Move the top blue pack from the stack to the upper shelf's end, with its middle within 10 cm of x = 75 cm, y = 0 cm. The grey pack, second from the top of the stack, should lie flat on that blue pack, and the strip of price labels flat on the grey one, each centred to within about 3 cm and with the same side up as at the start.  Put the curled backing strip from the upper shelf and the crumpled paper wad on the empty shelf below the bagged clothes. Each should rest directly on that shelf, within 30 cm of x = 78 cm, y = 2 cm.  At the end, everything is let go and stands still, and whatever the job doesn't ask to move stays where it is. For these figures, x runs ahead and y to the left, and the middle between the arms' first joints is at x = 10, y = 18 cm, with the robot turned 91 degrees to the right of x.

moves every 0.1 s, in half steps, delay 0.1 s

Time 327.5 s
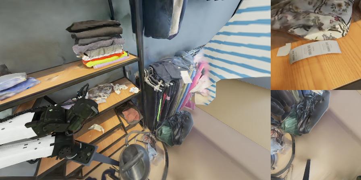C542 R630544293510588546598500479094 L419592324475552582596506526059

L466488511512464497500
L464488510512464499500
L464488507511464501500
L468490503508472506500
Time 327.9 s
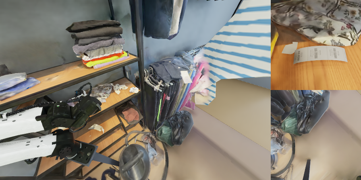C542 R630544293510588546598500479094 L417591326466551579591498541059

L472492498505482509500
L474494494503490512500
L474492494502492514500
L476492495501494516500
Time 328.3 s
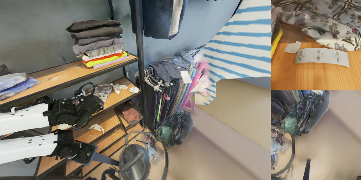C542 R630544293510588546598500479094 L417591326462551577588494548059

L476492495501494516500
L479494497500496515500
L486496498499496511500
L492498498498498508500
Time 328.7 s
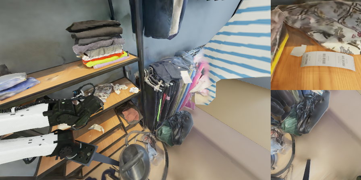C542 R630544293510588546598500479094 L414590326458548576587497550059

hold
hold
hold
hold
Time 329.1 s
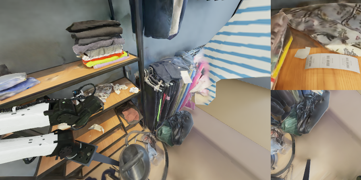C542 R630544293510588546598500479094 L413590326456547576586500550059

hold
hold
L487514523497498496494
L474526547492496494494
L469536561491496491487
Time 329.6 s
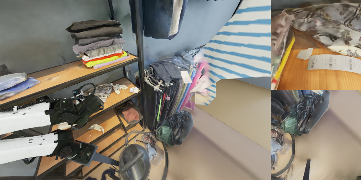C542 R630544293510588546598500479094 L411590327452548574584501554055

L482554567488504488487
L493564572486510487487
L495570577485510484487
L506552558492512485487
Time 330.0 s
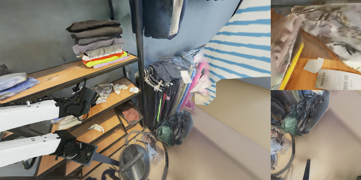C542 R630544293510588546598500479094 L402596336446554564578504562036

L507542561497510483487
L501538569502506481487
L495538568500502482487
L498534574506506483489
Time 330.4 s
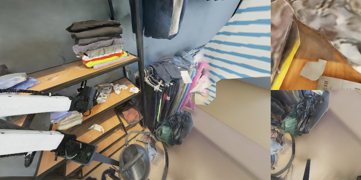C542 R630544293510588546598500479094 L397606341445562556576508565016

L502528580510508483492
L503532570513510486494
L509532557512510488500
L518520546516512490500
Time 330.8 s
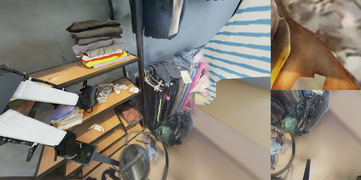C542 R630544293510588546598500479094 L394614348446566552574508567000

L520514538515512492500
L519506526513510491500
L519504516511510492500
L527502499508514493500
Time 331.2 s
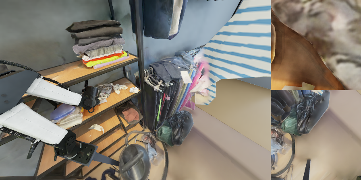C542 R630544293510588546598500479094 L394616351447564555575505566000

L534504485506518492500
L539506468504524491500
L547502460504530491500
L554500461502538490500
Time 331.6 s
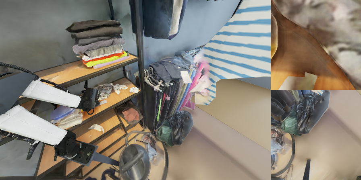C542 R630544293510588546598500479094 L395616348448565556576505565000

L558502461501542489500
L560504462498544490500
L561508460493546490500
L559514459491544491500
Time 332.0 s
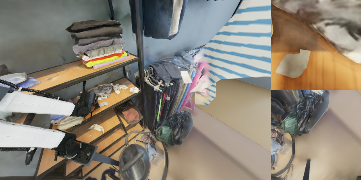C542 R630544293510588546598500479094 L402614342460565565586501552000

L557520458488542492500
L548522463489536495500
L541522468489532495500
L531514477491528496500
